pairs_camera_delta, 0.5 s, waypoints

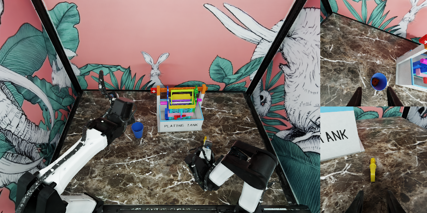R 227 227 932, 28 -43 86, 95 25 -19, 33. L -163 35 807, -9 -20 98, 95 -32 2, 35. Camera 887, 1 -64 -76

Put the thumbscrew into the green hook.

R: position x=+7 y=-16 z=+27 rotation rx=-1.4 ry=-0.6 rz=+0.2 grip=-1 | L: position x=+0 y=+0 z=+0 grip=+1
